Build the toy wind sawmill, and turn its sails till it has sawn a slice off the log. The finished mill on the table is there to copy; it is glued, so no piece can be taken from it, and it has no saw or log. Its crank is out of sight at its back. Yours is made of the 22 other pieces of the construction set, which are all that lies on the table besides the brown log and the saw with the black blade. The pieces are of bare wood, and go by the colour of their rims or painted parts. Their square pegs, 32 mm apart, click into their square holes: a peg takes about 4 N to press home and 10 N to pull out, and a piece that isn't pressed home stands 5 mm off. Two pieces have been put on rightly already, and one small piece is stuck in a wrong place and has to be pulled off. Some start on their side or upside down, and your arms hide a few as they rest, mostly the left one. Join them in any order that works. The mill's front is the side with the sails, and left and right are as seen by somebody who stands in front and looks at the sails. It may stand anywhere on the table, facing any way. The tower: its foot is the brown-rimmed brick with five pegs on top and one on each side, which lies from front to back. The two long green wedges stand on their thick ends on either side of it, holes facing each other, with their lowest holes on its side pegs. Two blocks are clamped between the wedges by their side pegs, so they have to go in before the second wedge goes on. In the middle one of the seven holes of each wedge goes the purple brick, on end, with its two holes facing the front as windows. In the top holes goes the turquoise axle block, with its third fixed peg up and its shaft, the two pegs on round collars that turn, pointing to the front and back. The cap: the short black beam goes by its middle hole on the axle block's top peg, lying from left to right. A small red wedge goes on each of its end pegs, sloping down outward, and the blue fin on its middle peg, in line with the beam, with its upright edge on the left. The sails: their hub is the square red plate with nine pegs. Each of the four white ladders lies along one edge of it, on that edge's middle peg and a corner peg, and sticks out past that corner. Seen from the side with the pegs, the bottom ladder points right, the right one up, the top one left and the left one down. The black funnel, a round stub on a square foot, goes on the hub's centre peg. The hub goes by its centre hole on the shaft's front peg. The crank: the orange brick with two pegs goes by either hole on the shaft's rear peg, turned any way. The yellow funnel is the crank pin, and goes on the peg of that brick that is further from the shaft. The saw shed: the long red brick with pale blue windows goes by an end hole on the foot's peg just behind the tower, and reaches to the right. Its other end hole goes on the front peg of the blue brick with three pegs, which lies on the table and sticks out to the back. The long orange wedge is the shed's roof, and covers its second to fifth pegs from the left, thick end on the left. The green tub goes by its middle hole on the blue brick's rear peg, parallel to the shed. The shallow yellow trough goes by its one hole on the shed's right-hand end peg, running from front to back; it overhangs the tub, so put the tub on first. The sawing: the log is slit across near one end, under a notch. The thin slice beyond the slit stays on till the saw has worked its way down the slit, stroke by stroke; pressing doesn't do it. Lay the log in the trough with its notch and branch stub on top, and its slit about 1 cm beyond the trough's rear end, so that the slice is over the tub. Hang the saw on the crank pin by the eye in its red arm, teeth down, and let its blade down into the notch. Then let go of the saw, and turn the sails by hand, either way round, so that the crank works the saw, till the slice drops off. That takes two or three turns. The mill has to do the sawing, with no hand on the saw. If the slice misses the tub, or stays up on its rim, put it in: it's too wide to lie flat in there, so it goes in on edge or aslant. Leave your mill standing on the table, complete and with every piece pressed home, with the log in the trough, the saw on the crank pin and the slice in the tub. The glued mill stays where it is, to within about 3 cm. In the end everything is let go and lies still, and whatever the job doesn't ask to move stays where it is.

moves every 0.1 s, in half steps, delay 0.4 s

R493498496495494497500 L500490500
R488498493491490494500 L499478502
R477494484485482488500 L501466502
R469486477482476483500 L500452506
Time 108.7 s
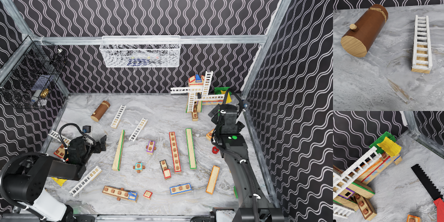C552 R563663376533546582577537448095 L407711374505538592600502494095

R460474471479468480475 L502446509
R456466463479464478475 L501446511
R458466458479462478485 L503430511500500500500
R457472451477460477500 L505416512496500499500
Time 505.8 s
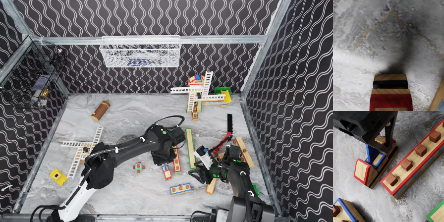C552 R525704327423556531554531578057 L496718341499600500595501531031

L502504499
L502504499
L502504499
L502504499
L501504498
L501504498
L500504500
L498504499
L498504499
L498506499
L497510497
L497512497497500503490
L495514497
L495514497
L493518494
L493520494497500505490
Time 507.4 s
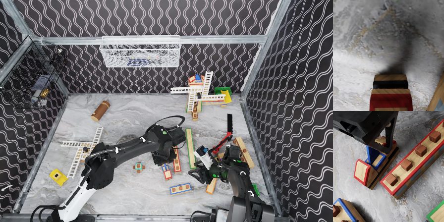C552 R525704327423556531554531578057 L496718341499600500595500531031

L491522494497500505490
L491522494496500507490
L489526493494500507490
L490528491494500507490
L488530491494500507490
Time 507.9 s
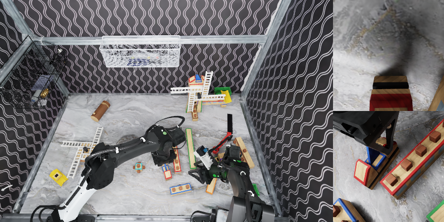C552 R525704327423556531554531578057 L496718341499600500595500531031

L488530491494500507490
L488528491494500507490
L490526491494500507490
L490526491494500507490
L490526491494500507490
L490526491494500507490
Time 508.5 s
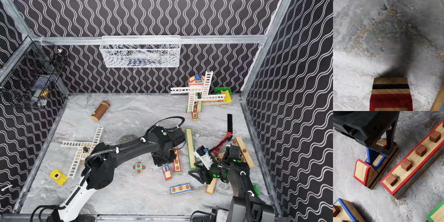C552 R525704327423556531554531578057 L496719341499600500595501531031

L490526491494500507490
L490526491494500507490
L490524491494500507490
L490524491494500507490
L490524491494500507490
L490524491494500507490
L489524493494500507490
L491518494497500505490
L495512495
L497508497498500501490
L499502498
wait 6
L498488499
L498474499
L486462513500494500490
L476450529501488498490
L459448551503478497490
L449446573505470495490
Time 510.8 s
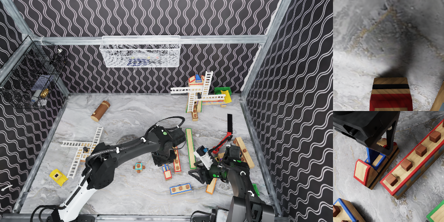C552 R525704327423556531554531578057 L496719341499600500595501531031

L454454571507472496490
L453454568508472494490
L453456566510472494490
L454456562510472494490
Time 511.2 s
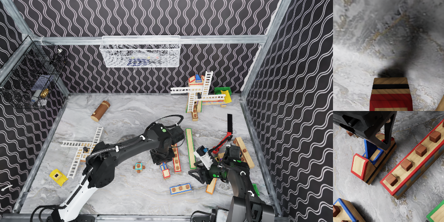C552 R525704327423556531554531578057 L493717343496600497594504535031

L447456567510470494490
L438454570510466494490
L438452568510468494490
L435452565510466494490
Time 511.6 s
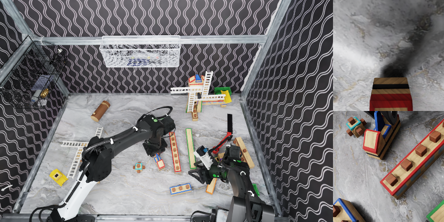C552 R525704327423556531554531578057 L484717352496600496588505547031

L433450565512466495490
L436450562512466495490
L430450560512466495490
L426448559512466495490
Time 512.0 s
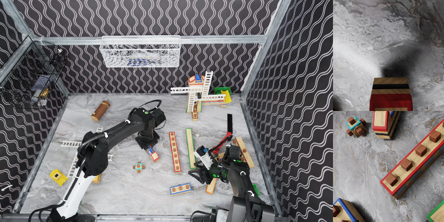C552 R525704327423556531554531578057 L474717361496600495580506560031

L424448558514466495490
L421446555514466495490
L418446552514464495490
L416444550514464495490
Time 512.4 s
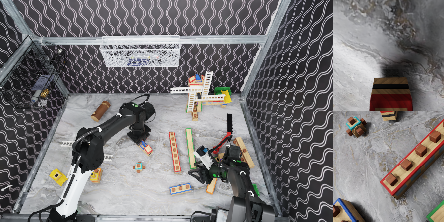C552 R525704327423556531554531578057 L464717370496600494569507572031

L441446536514474495490
L441444534513474497490
L435444532515472498490
L429444535515470498490
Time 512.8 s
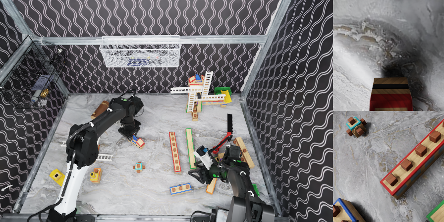C552 R525704327423556531554531578057 L451717377497600493556507583031

L440444530515476498490
L445442529515478498490
L454442525517480498490
L456442524517482498490
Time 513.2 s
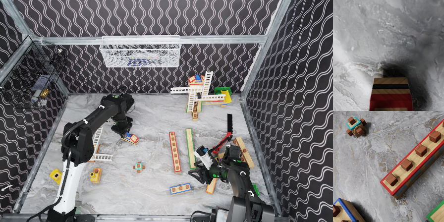C552 R525704327423556531554531578057 L441717381498600492545508589031

L461442521517484498490
L461440523517484498490
L472446521517488498490
L482450520519490499490
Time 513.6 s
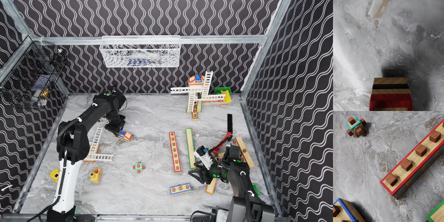C552 R525704327423556531554531578057 L433717384498600492535509593031

L489456518519494499490
L491460518519494499490
L490458522519494497490
L490460522519494497490
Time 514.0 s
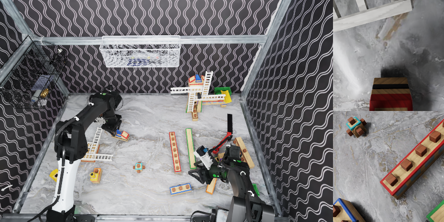C552 R525704327423556531554531578057 L429718385498600491530509595031

L490458522519494499490
L490458522517494498490
L490458522517494498490
L490458522517494498490
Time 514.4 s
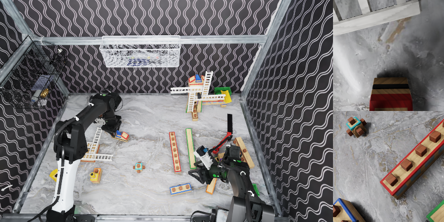C552 R525704327423556531554531578057 L428719384498600491530509595031

L490458522517494498490
L490460520517496498490
L494462515515496500490
L498470508508498500490
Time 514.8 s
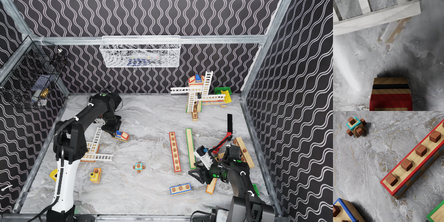C552 R525704327423556531554531578057 L428719384498600491530509595031

L501486502
hold
L501504498
L501504498
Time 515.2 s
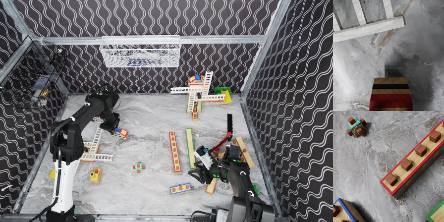C552 R525704327423556531554531578057 L427716387500600497527503596031

L502504499
L502504499
L501506498
L499510498
L499512498
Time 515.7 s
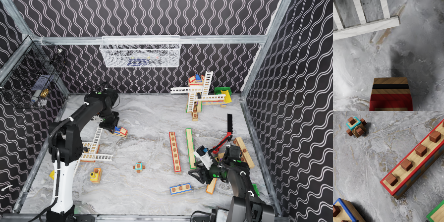C552 R525704327423556531554531578057 L427713387500600500527501596031

L501512498
L501510498
L501510498
L500506500
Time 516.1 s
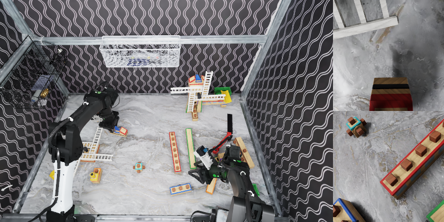C552 R525704327423556531554531578057 L427712387500600500527500596031

L500512500
L499518502
L501516502
L502520501502502499490
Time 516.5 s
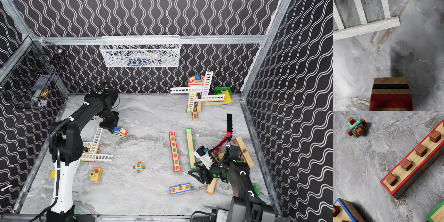C552 R525704327423556531554531578057 L427713387499600499527501596031

L501520498
L501522498
L501516502
L503512505
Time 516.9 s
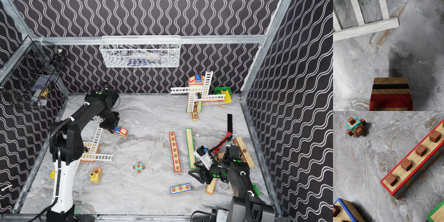C552 R525704327423556531554531578057 L427714388499600499527501596031

L502512501
L502510501
L501512498
L500508500
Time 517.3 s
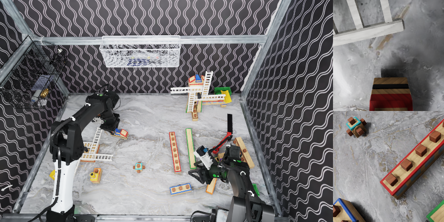C552 R525704327423556531554531578057 L427717387499600498527502596031

L501506498
hold
hold
L501504498
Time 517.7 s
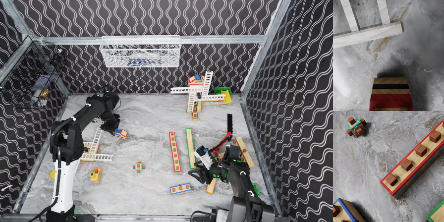C552 R525704327423556531554531578057 L427718387499600499527501596031

hold
hold
L502500499500502500516
L502500499500502500516
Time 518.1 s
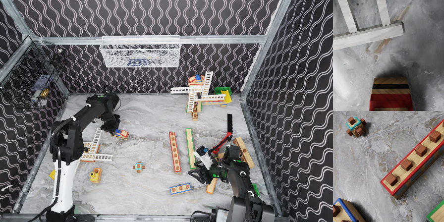C552 R525704327423556531554531578057 L427719387499600499527501596031

L500500500500502500514
hold
L499494502
L502494501
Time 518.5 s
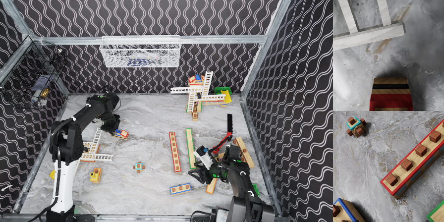C552 R525704327423556531554531578057 L427719387499600499527501596038

L502490501
L500484500
L500476500
L500470500
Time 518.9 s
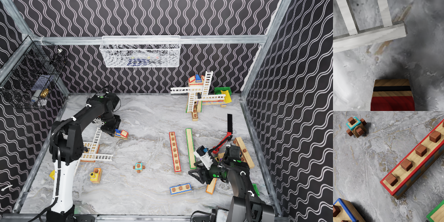C552 R525704327423556531554531578057 L427720387499600499528501596045

L500464500
L499462502
L500462500
L500462500
L500462500
L499462498
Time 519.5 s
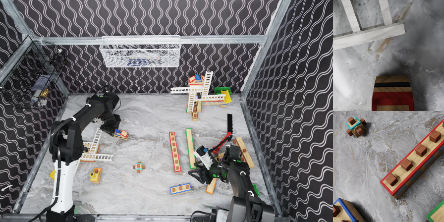C552 R525704327423556531554531578057 L427718387499600499528502596045

L499462498500498500500
L499462496
L499454498
L500448500
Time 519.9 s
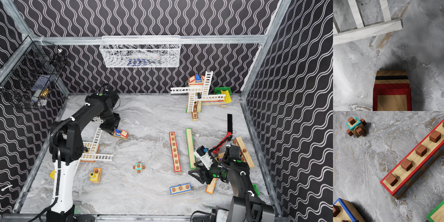C552 R525704327423556531554531578057 L427716387499600498528502596045

L500456500
L499472496
L497492489
L497496489
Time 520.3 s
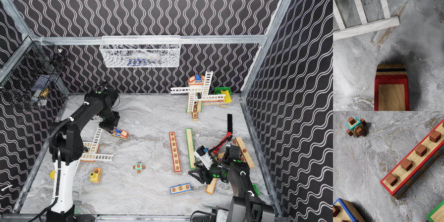C552 R525704327423556531554531578057 L427713387499600498528502596045

L498496493
L499496496
L499496498
hold
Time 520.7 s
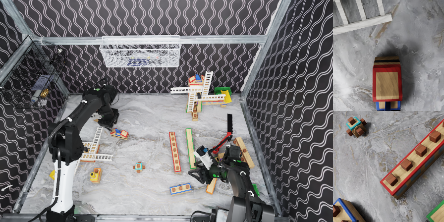C552 R525704327423556531554531578057 L427707388500600500528500596045

hold
hold
hold
hold
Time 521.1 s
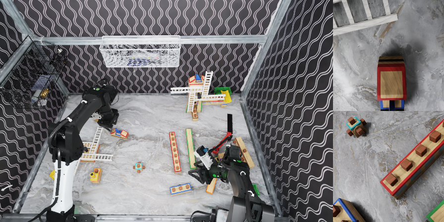C552 R525704327423556531554531578057 L427707387499600499528502596045

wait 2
R507482506501498496500
R515462514502498492500
R514430541509500482470
R511410567514500473470
R499396574517506469483
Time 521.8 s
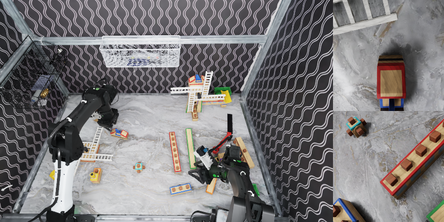C552 R525704327423556531554531578057 L427707387499600499527501596045

R492390575517512469500
R481388563511522474500
R472386559507532475500
R455392546501544482500
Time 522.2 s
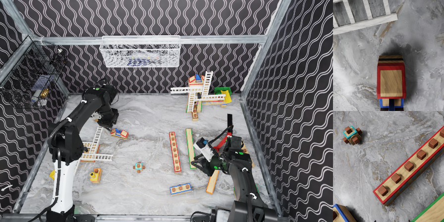C552 R526693334427560533554521581028 L427707387499600499527501596045

R447398536495556486500
R447418521491566495500
R452428516491572502500
R459442508494576509500
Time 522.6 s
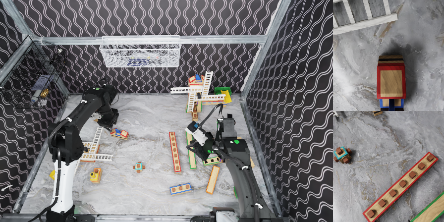C552 R519675343436566541559507581028 L427707387499600499527502596045

R462446504496578514500
R465448501501578521500
R465446501503578526500
R460452502507576529500
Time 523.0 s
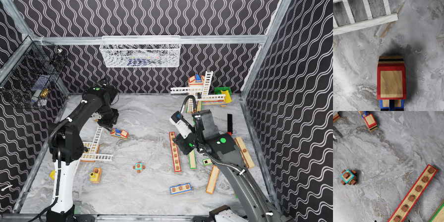C552 R505664342448570548573507568028 L427707387499600498527502596045

R452458500508574531500
R446478502511570530500
R443492503511564528500
R447494506514560526500
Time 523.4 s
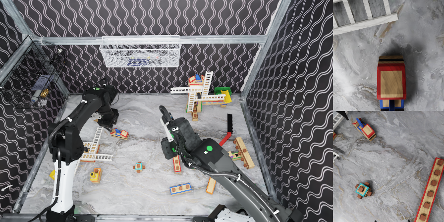C552 R495660338457571556586513550028 L427707387499600498527502596045

R448502509517552523500
R448510507520546520500
R445516504521540516500
R462506511519532515500
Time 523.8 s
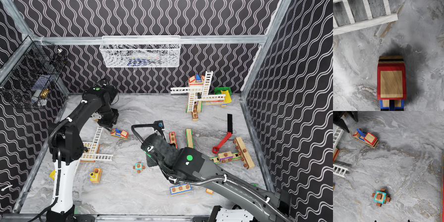C552 R483661332467568565594521526028 L427707387499600498527502596045

R468518510518528509500
R471528509519526507500
R463548500518522501500
R470542502515518498500
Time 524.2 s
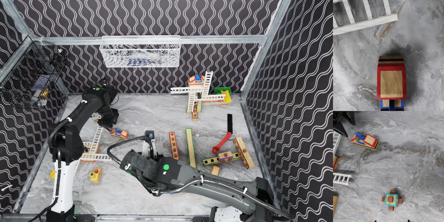C552 R474668328475566571597522513028 L427707387499600498527502596045

R478546504516516496500
R480546505518516496500
R476560498519514493500
R481548501516512494500
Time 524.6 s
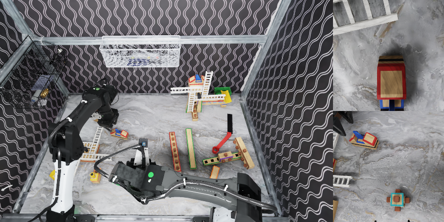C552 R468675326481564574598521507028 L427707387499600498527502596045

R488550499519512493500
R490550499520512493500
R487566494523510490500
R490554497519508491500
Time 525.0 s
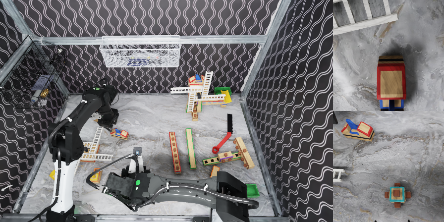C552 R465683324486563576599516505028 L427707387499600498527502596045

R497552497521508491500
R497550497524508494500
R498562493527506493500
R501550496523506492500
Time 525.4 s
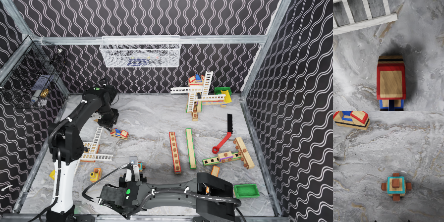C552 R462696321492562578600508504028 L427707387499600499527502596045

R503540503522506494500
R502528509523506498500
R504530507523504498500
R507532506522502496500
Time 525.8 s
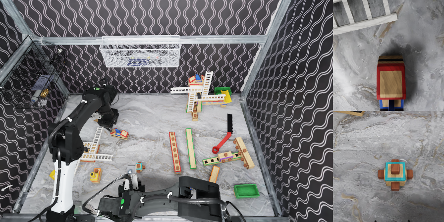C552 R461707317496559581600502504028 L427707387499600499527502596045

R504520507520502495500
R502510517519502499500
R500504523516502500500
R501502527516502500500
